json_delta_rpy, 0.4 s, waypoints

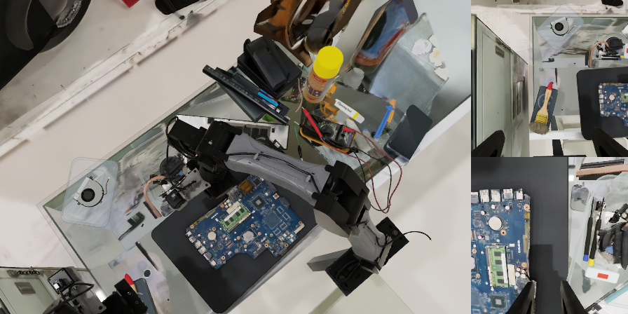R 359 -16 105, -8 26 -96, 100 3 -7, 29. L 274 273 298, 46 0 -89, -1 -100 0, 91. Camera 161 59 1133, 20 -16 -97, -62 -78 0

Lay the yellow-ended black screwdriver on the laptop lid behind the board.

{"right": {"position": {"x": 57.9, "y": -6.8, "z": -11.5}, "rotation": {"roll": 3.5, "pitch": -4.0, "yaw": -2.4}, "grip": 0.32}, "left": {"position": {"x": 0.0, "y": -0.6, "z": -0.5}, "rotation": {"roll": 0.1, "pitch": -0.2, "yaw": -0.2}, "grip": 1.00}}
